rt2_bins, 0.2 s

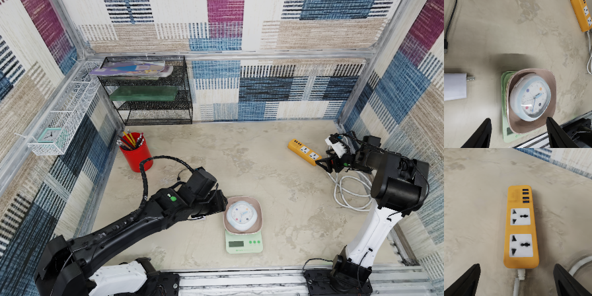R 462 -385 66, 62 53 -58, 64 -77 -2, 79. L 214 78 157, 40 -44 -80, 0 -88 48, 60. Camera -140 62 875, 64 -1 -77, -3 -100 -1

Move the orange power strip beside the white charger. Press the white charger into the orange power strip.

0 128 129 128 128 128 128 33 134 141 121 144 128 75 87
